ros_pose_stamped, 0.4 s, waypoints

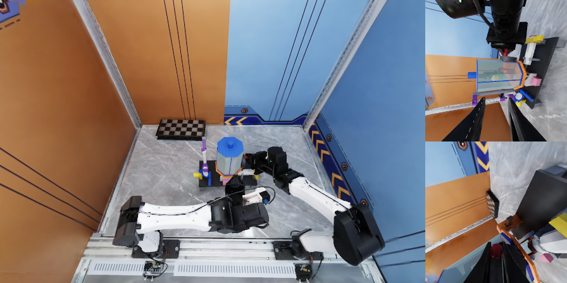R 365 -109 187, 72 53 -45, -52 -3 -86, 16. L 189 -29 275, 94 -12 -31, -32 -11 -94, 37. Camera -131 52 897, 64 1 -77, 1 -100 -1
right_pose: {position: {x: 0.3647, y: -0.1088, z: 0.1870}, orientation: {x: -0.698, y: 0.487, z: -0.165, w: 0.498}}
right_gripper: {position: 0.0162}
left_pose: {position: {x: 0.1889, y: -0.0294, z: 0.2749}, orientation: {x: -0.579, y: 0.566, z: -0.469, w: 0.353}}
left_gripper: {position: 0.0370}

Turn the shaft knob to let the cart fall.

right_pose: {position: {x: 0.3643, y: -0.1075, z: 0.1783}, orientation: {x: -0.693, y: 0.482, z: -0.173, w: 0.508}}
right_gripper: {position: 0.0111}
left_pose: {position: {x: 0.1890, y: -0.0293, z: 0.2747}, orientation: {x: -0.578, y: 0.567, z: -0.469, w: 0.353}}
left_gripper: {position: 0.0361}
